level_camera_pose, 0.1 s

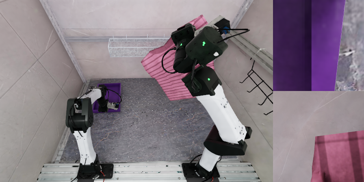R 189 163 440, 27 -22 94, 62 78 0, 11. L -247 783 441, 0 100 -2, 7 -2 -100, 8. Camera 801, 0 77 64, 100 0 0
R547541360527478594562578500011 L438696360500600498507498400008

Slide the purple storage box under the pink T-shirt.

R547541360527478594562578500000 L438696360500600498507498400000
